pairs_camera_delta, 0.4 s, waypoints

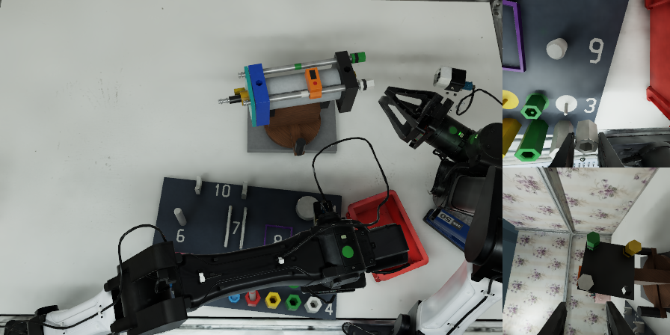R 239 -120 906, -81 -57 13, -3 27 96, 35. L 135 192 914, 10 35 93, 99 -11 -6, 20. Camera 990, 1 -34 -94

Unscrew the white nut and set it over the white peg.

R: position x=+0 y=+0 z=+0 rotation rx=+0.1 ry=+0.0 rz=+0.0 grip=+1 | L: position x=-18 y=+5 z=+9 rotation rx=+0.7 ry=-5.3 rz=+2.2 grip=-20
